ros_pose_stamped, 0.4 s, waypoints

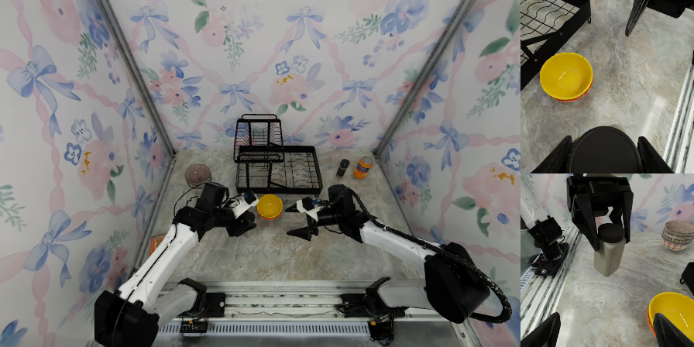R 224 -19 197, 0 96 -27, 100 0 -2, 83. L 230 122 200, 30 -68 -67, -89 -45 6, 53. Camera -119 83 882, 63 0 -78, 0 -100 0
right_pose: {position: {x: 0.2243, y: -0.0189, z: 0.1969}, orientation: {x: -0.569, y: -0.560, z: -0.420, w: 0.431}}
right_gripper: {position: 0.0832}
left_pose: {position: {x: 0.2305, y: 0.1223, z: 0.1999}, orientation: {x: 0.786, y: -0.468, z: 0.329, w: 0.234}}
left_gripper: {position: 0.0533}

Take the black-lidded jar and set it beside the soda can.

right_pose: {position: {x: 0.2246, y: -0.0192, z: 0.1970}, orientation: {x: -0.569, y: -0.559, z: -0.421, w: 0.431}}
right_gripper: {position: 0.0846}
left_pose: {position: {x: 0.2279, y: 0.0381, z: 0.2351}, orientation: {x: 0.633, y: -0.625, z: 0.322, w: 0.324}}
left_gripper: {position: 0.0122}
